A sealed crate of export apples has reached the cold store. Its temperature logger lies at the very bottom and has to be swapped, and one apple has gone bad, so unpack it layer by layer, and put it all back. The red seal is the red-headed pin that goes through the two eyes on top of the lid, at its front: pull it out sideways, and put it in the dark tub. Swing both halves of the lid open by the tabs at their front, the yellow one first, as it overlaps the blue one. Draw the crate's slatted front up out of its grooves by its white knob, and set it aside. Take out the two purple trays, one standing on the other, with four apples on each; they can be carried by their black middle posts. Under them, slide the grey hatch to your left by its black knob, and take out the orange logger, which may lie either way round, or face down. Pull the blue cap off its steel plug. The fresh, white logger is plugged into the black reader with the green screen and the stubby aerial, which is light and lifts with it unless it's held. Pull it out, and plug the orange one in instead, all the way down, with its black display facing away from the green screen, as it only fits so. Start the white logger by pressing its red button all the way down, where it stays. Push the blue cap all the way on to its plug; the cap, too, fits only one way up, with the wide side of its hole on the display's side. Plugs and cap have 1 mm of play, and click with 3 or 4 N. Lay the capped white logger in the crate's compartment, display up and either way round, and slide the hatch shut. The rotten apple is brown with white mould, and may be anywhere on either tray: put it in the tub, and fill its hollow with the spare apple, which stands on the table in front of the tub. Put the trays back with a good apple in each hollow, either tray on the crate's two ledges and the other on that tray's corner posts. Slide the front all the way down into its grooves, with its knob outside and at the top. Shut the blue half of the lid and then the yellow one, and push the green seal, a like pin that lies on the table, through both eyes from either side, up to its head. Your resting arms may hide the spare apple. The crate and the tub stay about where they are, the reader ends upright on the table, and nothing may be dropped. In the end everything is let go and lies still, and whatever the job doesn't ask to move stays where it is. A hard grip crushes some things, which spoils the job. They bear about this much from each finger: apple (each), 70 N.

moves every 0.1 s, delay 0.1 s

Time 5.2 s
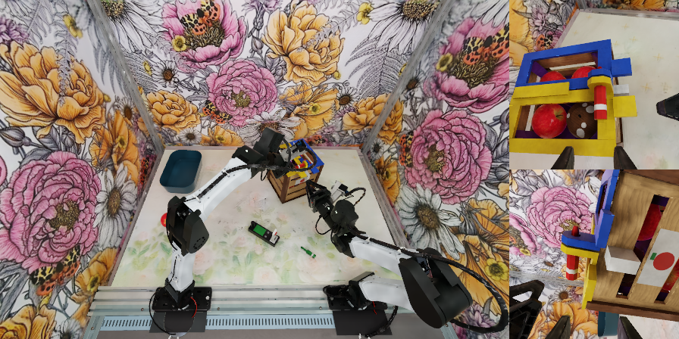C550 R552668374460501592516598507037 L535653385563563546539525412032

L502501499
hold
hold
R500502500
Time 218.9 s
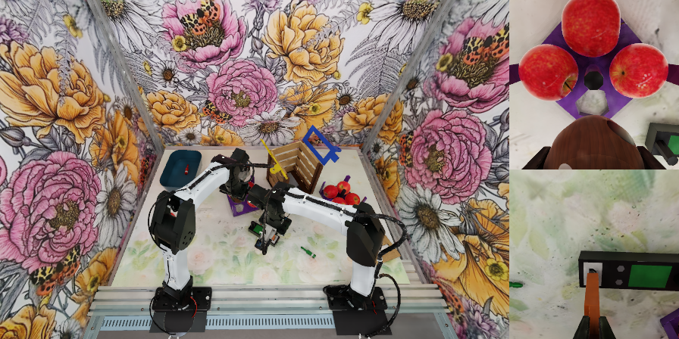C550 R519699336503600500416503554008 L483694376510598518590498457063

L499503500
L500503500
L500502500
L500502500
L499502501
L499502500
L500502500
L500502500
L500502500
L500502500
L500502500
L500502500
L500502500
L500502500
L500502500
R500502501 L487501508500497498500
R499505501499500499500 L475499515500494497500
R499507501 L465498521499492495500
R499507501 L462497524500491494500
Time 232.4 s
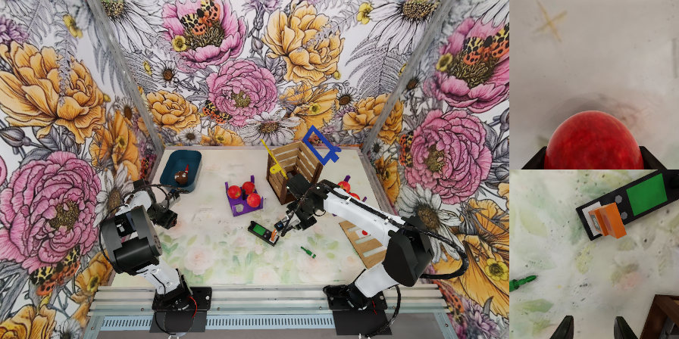C550 R539695344476597508454481587032 L409714355509598518591499457063

R520495511503523518500 L500499501501500500495
R520495512503523518500 L500499501501500500495
R518495511503522517500 L500484501501500500505
R515495510503520516500 L500469500
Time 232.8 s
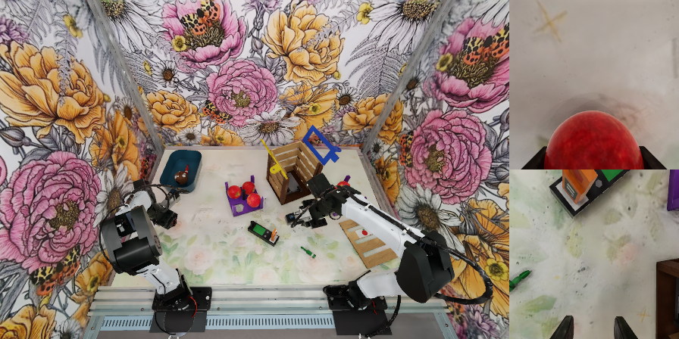C550 R548695348466592517479475594032 L409714355509598518591499457063

R511495509503517514500 L500459501
R514495510503518515500 L500465500
R518495511503520516500 L502477497
R521495512503523516500 L503490494
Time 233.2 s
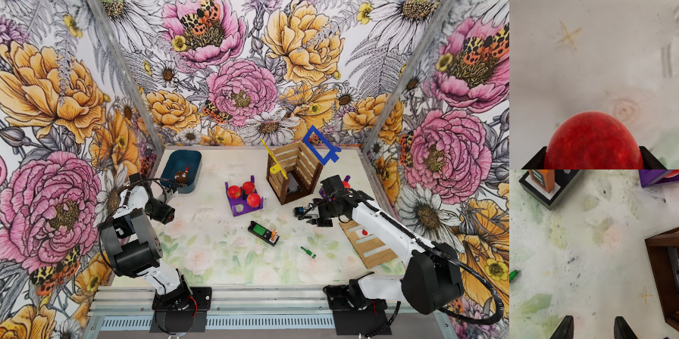C550 R553694350460588524497472596032 L408706357508598519591501457063

R521493513504523517500 L503493495
R520493514504523517500 L502493498
R521493514505523517500 L501493499
R521493514505523517500 L500493500
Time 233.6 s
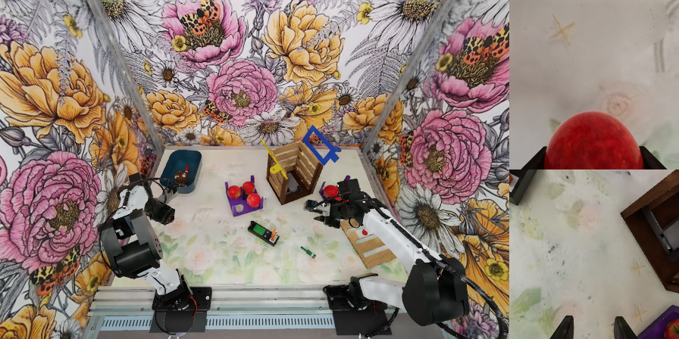C550 R562694354456582536524472593032 L409705355509598517591499457063

R521492514505524517500 L500493501
R522491516505524516500 L500495502
R522491516505524516500 L499498502
R523491516505524516500
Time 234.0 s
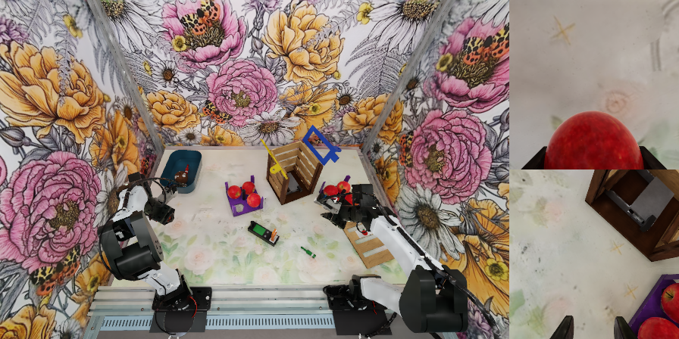C550 R570694358456576548550475583032 L409704355509598518591500457063

R524491516506524516500
R529491517506524516500
R533491519506524516500
R538492519506523515500
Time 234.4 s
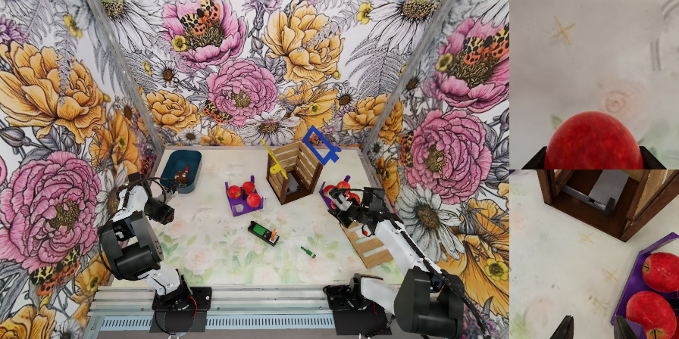C550 R580693362461570560572482567032 L409704355509598518591500457063

R539494519506521514500
R532497515505516512500
R532498515505514511500
R531497514505513511500
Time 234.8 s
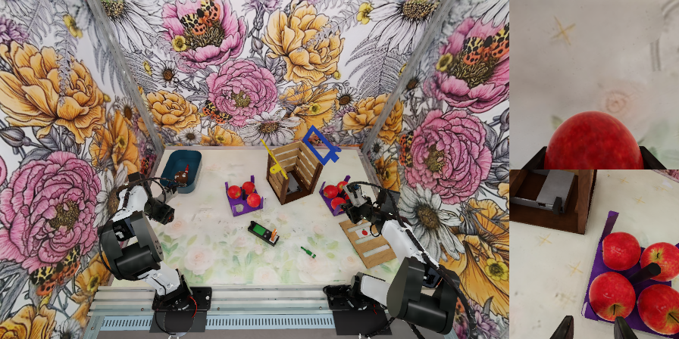C550 R594693367468563570587491548032 L409704355509598518591500457063

R531497514505513510500
R524494512506510508500
R515494516507507505500
R508495518507504503500
